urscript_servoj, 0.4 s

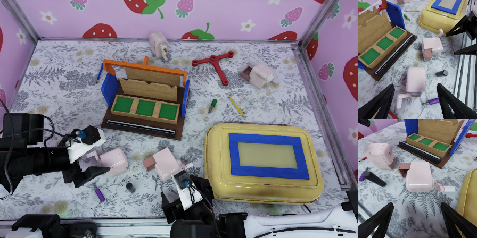R joints 90 83 24 6 46 46, 119 -21 58, 71 43 -55, 49 -87 -5, 90. L joints -3 52 33 -46 39 55, 192 190 128, 30 -66 -69, -91 -41 -1, 79. Camera 0 -3 696, 47 -3 -88, -2 -100 3
servoj([1.5693, 1.4485, 0.4256, 0.0999, 0.7948, 0.8000]) # right
rq_move(0) # right
servoj([-0.0451, 0.9132, 0.5775, -0.7942, 0.6822, 0.9532]) # left
rq_move(30) # left

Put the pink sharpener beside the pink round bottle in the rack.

servoj([1.5455, 1.4991, 0.3824, 0.1741, 0.7755, 0.7483]) # right
servoj([-0.0451, 0.9124, 0.5770, -0.7941, 0.6823, 0.9532]) # left
rq_move(32) # left
